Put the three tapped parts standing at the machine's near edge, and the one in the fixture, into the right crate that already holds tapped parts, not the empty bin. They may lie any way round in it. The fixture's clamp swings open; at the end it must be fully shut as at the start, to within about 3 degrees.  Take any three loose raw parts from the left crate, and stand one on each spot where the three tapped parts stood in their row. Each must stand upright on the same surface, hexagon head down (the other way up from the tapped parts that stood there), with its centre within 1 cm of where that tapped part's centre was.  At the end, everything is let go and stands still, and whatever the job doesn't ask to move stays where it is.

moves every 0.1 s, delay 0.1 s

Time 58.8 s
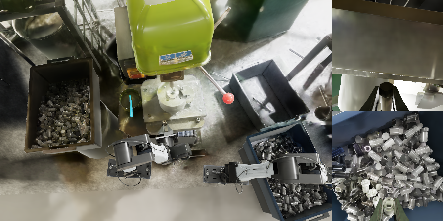C571 R660811263526597495492497400016 L491788329489537592402511484020

R488545503502497504500 L494505500500499504500
R483539502502497505500 L493505500500499504500
R483525501502497504500 L494504500500499503500
R484516501502497504500 L495503501
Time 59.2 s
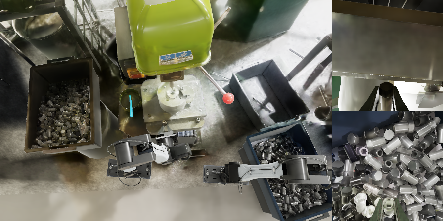C571 R661822264526597496492498400016 L490789329488537592402509484020

R484510501501498504500 L496502501
R485509501501498503500 L496501500
R485509501501498503500 L497501500
R484509501501498503500 L497501500
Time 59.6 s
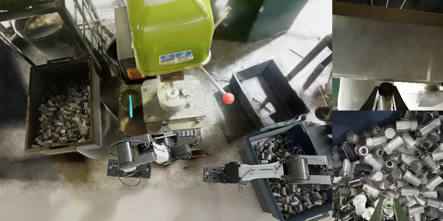C571 R660822264526597497493499400016 L490789329488537592402508484020

R487507501501498503500 L497501500
R493504501 L498501500
R498501500 L498501500
L498501499
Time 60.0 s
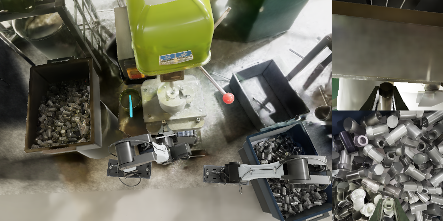C571 R657824264523597498495499400016 L490789329487537592402508483020

hold
hold
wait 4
L500504501500499502500
L499507501499499503500
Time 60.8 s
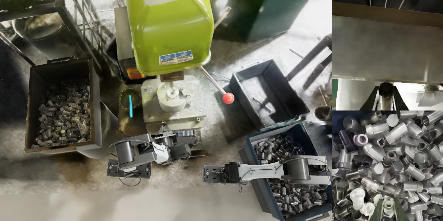C571 R657824264523597498495499400016 L489790329487537592402507483020

L499509502499498504500
L501507503499498503500
L504506503500498502500
L507505504500498501500
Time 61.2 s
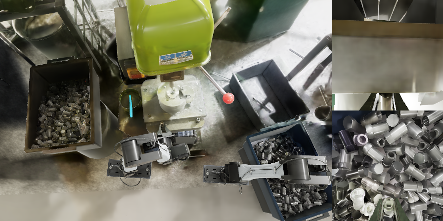C571 R657824264523597498495499400016 L487793328483538591402500482020

L507503503
L507501503
L506501502
L506501502
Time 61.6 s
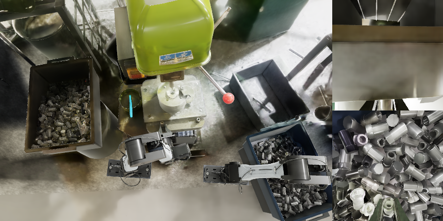C571 R657824264523597498495499400016 L487794329481536591402498481020

L506501502
L506501502
L506501501
L504501501
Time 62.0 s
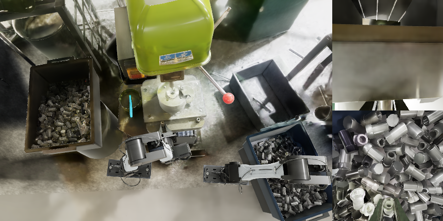C571 R657824264523597498495499400016 L488794329481536591402499480020

L502501500
hold
hold
R500500500500500500516 L501501500499500500528
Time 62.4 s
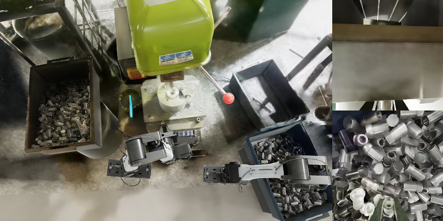C571 R657824264523597498495499400016 L488794329481536591402499480020

R500500500500500500516 L501501500499500500528
R500500500500500500510 L500501500499500500516
hold
hold
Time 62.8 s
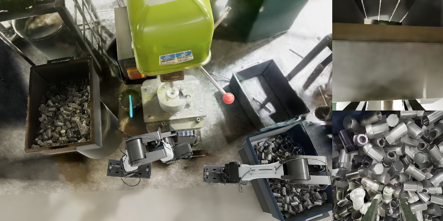C571 R657824264523597498495499400031 L489794329482537591402500480046

L499501499
L499498499500501499500
L500494499500501497500
R499489500 L499488499501501494500
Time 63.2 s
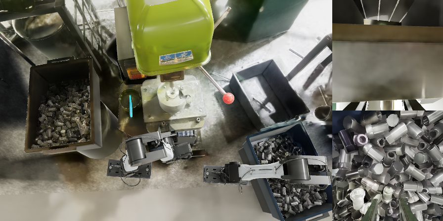C571 R657824264523597498495499400031 L489794329482537591402500480046

R499478500 L500481499503501491500
R499456500 L500473497505502488500
R505434500500500496500 L501469495505503485500
R496434514498494496500 L500462491506505479500
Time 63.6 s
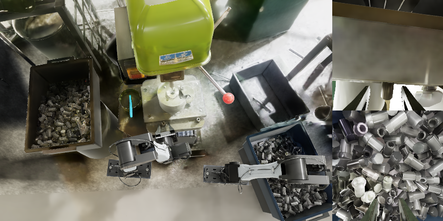C571 R652819264517599498495499400031 L489789329486538592402511481046

R486443529496488496500 L500457487507507475500
R468460547495479497500 L481460502504496470500
R452472557493474498500 L462466519500484466500
R444477557493471496500 L442476530497473465500
